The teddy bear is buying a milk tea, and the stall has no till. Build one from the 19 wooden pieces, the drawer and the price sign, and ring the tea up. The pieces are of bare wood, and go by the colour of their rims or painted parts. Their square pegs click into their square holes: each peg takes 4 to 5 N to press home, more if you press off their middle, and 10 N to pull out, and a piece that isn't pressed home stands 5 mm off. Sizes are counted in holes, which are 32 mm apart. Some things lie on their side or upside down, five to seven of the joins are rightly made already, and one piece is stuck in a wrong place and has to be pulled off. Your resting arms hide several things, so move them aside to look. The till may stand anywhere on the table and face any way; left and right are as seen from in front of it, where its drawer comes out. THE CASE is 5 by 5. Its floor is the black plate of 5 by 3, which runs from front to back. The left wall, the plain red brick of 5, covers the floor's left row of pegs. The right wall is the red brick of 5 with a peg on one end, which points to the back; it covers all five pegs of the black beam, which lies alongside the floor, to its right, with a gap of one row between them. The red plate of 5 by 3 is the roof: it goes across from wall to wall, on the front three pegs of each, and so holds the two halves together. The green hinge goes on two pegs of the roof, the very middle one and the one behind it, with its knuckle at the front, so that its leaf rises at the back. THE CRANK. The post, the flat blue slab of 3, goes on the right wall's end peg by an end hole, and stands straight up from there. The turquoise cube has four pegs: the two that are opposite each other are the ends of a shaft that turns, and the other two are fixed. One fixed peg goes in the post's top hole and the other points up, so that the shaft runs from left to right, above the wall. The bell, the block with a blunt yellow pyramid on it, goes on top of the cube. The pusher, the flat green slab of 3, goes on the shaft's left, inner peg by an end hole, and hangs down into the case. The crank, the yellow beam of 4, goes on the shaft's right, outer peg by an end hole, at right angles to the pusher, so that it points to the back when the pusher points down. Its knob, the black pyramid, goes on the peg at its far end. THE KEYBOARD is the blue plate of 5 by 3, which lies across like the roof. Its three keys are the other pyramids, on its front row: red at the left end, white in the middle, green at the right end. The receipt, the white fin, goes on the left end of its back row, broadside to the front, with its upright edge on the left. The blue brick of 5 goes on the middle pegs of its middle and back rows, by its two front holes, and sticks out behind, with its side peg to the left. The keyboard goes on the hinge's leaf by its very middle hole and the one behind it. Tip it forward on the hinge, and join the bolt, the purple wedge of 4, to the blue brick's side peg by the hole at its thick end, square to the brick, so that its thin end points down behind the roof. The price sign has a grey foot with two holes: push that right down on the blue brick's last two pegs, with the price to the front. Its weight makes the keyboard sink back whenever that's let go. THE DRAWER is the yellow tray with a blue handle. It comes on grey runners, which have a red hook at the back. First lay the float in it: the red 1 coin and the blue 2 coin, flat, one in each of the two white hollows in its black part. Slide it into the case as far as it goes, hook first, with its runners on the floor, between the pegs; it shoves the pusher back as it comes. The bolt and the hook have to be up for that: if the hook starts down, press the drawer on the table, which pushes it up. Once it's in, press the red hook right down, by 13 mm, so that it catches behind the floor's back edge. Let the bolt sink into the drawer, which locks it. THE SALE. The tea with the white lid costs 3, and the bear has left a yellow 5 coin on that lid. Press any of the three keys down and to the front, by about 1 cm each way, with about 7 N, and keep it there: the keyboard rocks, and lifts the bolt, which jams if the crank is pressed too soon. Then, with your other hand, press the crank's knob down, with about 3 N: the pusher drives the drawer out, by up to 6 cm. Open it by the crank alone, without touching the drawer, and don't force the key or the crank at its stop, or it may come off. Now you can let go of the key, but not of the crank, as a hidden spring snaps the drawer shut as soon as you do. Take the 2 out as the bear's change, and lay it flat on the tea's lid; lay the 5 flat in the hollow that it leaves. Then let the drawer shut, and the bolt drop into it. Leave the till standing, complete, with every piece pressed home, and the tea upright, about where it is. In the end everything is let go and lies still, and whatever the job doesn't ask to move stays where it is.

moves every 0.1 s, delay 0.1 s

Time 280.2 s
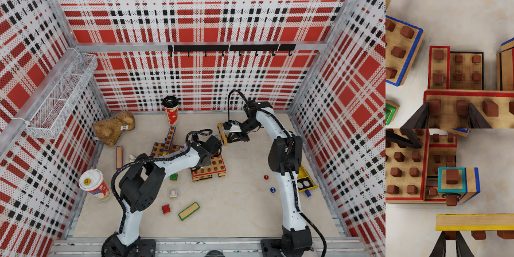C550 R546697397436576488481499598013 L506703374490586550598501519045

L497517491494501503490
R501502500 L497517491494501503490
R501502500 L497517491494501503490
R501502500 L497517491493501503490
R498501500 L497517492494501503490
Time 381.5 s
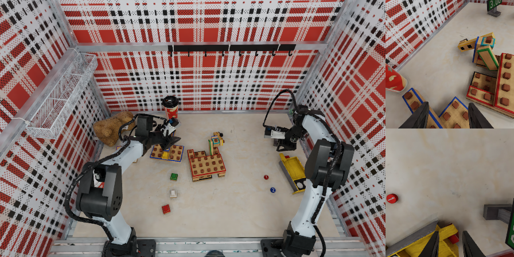C550 R608697386481598508534498594029 L484677392567552553554516417047

R538495475494512485500 L502494493
R533500477494510487500 L502494493
R527503482496508488500 L502494493
R522505487497506490500 L502494494
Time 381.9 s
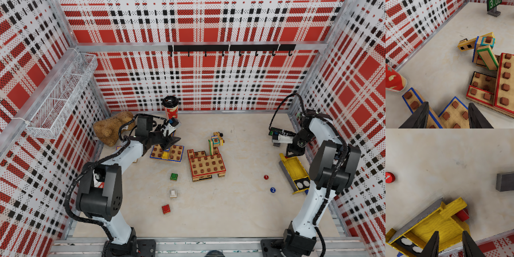C550 R618699378491600502544502590029 L484677392567552553554516417047

R518504491499505490500 L502494495
R515498496501503492500 L502497496
R511498499502502493500 L502499497
R508497502503501494500 L503499497
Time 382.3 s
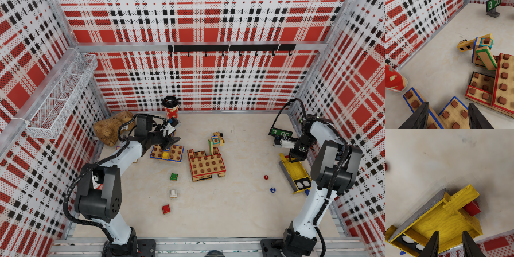C550 R622704374496600498548504587029 L484676391567552553554516417047

R506498502502501494500 L502499497
R505499502502500495500 L502498497
R505499503502500495500 L502499497
R504501502502500495500 L503498497
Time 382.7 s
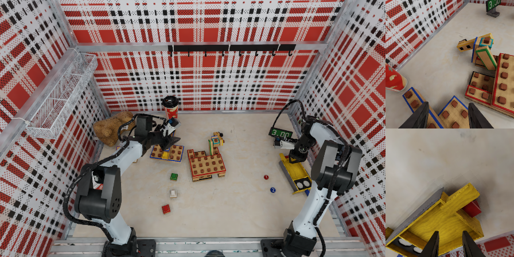C550 R623706374497600498549503587029 L484676391567552553554516417047

R504499502502500495500 L503498498
R504497502502500496500 L503498498
R504494503502500496500 L503498498
R504493503502500496500 L503498498
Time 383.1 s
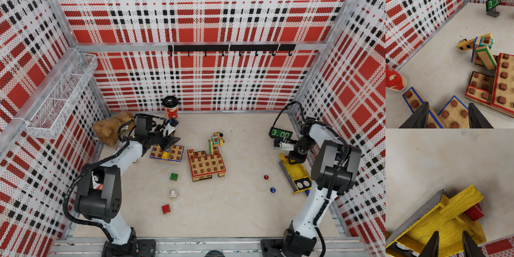C550 R623707374497600499549502587029 L484676391567552553554516417047

R503493502501500496500 L503498498
R503493502501500496500 L503498498
R503493501501500496500 L502498498
R503493501501500496500 L502498498
